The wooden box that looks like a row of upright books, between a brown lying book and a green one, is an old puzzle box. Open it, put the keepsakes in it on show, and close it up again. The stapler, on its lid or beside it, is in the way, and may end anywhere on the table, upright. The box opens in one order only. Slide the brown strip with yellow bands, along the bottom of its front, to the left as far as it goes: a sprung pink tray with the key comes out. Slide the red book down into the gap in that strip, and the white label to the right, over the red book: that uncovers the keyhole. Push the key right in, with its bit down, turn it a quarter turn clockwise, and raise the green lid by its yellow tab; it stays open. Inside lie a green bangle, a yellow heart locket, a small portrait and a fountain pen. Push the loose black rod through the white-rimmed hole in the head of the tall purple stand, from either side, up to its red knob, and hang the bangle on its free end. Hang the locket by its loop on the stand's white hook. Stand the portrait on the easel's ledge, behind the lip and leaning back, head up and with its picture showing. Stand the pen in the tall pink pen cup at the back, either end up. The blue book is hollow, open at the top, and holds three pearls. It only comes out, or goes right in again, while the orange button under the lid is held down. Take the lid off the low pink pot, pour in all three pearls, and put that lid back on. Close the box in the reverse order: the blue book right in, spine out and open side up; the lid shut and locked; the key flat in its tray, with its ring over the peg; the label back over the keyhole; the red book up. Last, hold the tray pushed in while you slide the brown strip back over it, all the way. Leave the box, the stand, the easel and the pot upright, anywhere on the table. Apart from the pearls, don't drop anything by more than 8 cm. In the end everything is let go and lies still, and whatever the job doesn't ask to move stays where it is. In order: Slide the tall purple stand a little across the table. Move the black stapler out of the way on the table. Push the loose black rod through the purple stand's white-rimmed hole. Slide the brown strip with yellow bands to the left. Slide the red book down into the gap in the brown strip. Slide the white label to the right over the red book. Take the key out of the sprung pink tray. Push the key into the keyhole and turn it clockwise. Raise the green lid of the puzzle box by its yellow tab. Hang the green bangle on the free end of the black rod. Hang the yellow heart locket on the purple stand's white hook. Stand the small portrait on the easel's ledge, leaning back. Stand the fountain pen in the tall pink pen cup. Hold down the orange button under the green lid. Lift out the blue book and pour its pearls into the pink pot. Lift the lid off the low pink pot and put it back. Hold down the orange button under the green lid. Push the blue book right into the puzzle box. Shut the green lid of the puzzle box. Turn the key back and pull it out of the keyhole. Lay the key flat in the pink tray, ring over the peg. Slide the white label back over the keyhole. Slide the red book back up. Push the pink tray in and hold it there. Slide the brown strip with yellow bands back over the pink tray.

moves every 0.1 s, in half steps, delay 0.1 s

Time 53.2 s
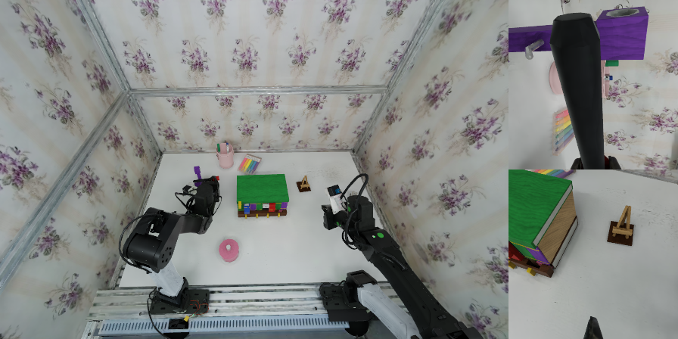C550 R571680352471560575593501536000 L460688394500521598503402521020

L549494529507500495490
L559496538507500495490
L557494541508498496490
L537490550508496496490
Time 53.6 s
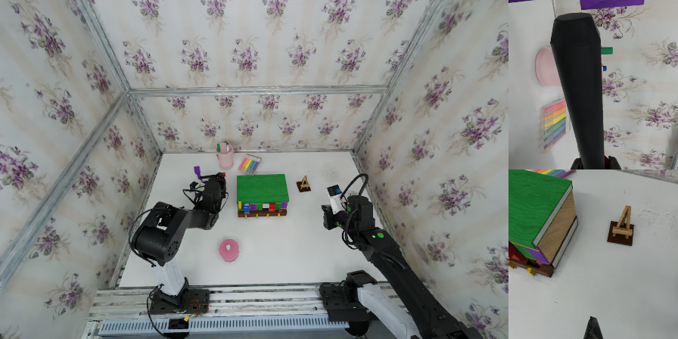C550 R571680352471560575593501536000 L469687400502519598502402519020

L517488552510496498490
L503492538506498499490
L493496531
L487498528502500501490
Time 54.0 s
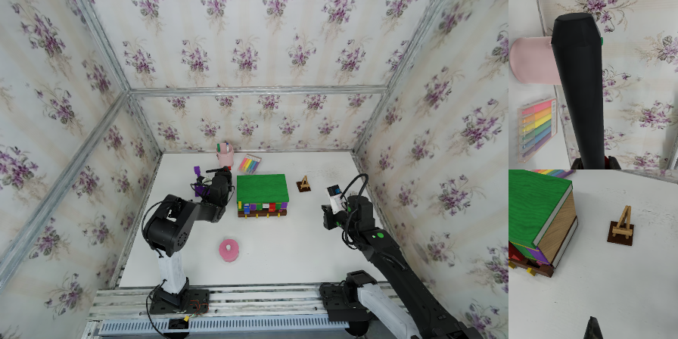C550 R571680352471560575593501536000 L472685406501515599500401515020

L486500527
L483506515
L483510505
L486510499497504503490
